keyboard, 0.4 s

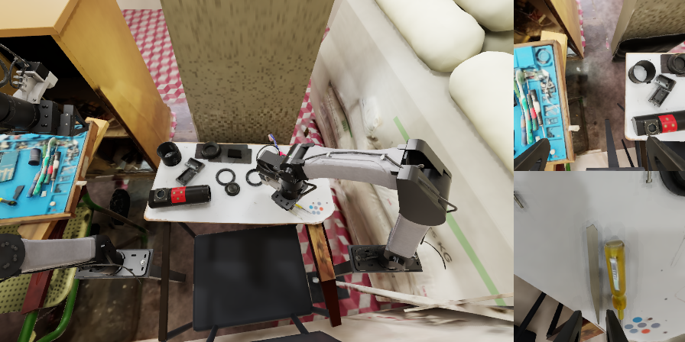R 114 682 264, 5 100 -4, 67 -1 75, 24. L -459 414 353, -1 88 47, 100 2 -1, 92. Camera 727, 2 87 49, 100 -2 0

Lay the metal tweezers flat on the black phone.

R> x1
